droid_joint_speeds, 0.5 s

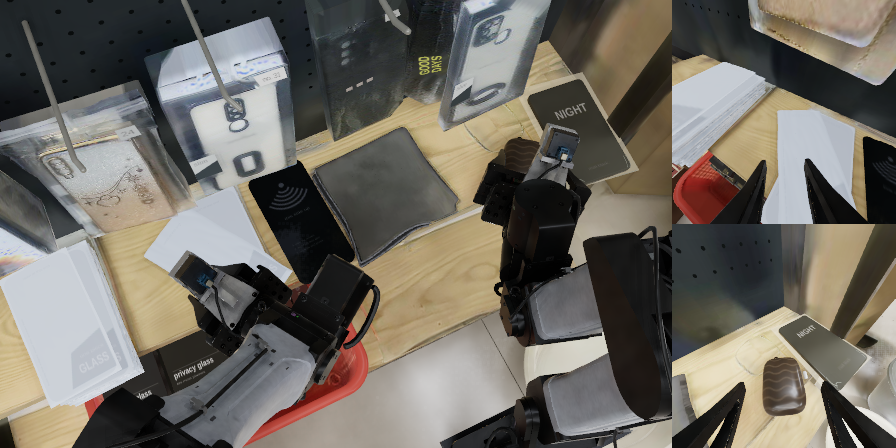R joints -17 91 7 60 20 11, 293 -392 57, 72 -58 -38, -64 -76 -5, 80. L joints -56 112 58 -26 -62 -84, 315 45 54, 78 43 -46, 52 -85 9, 40. Camera 51 -4 801, 34 -15 -93, -41 -91 0

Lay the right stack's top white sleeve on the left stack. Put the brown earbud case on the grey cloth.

[-0.08, 0.26, 0.07, 0.05, -0.12, -0.06, 0.16, 0.05, 0.25, 0.09, 0.00, 0.00, 0.00, 0.57]
